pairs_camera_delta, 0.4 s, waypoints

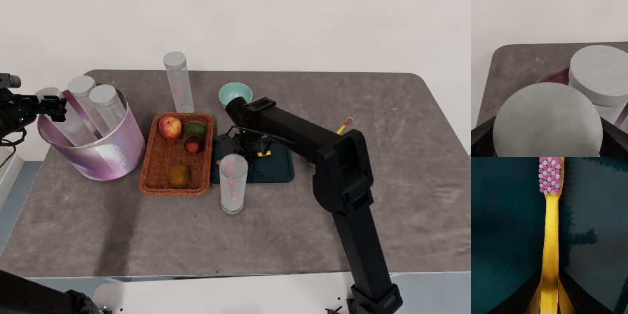R 23 1 805, -14 43 89, -25 -89 39, 11. L -464 -141 625, 3 -49 87, 100 4 -1, 65. Camera 700, 2 -53 -85

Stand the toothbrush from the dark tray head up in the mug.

R: grip=-11 | L: position x=-2 y=+0 z=+14 rotation rx=-1.6 ry=-0.3 rz=+0.2 grip=+15
